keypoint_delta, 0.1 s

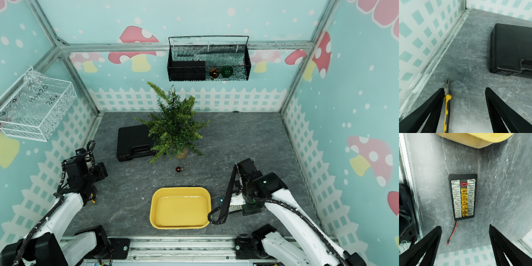R 175 756 278, -4 97 22, -19 -22 96, 77. L -465 771 416, -29 63 72, 93 -1 38, 69. Camera 873, 0 78 63, 100 0 0

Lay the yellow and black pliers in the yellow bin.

R500500500500501495499499504 L488494481511530470520529480
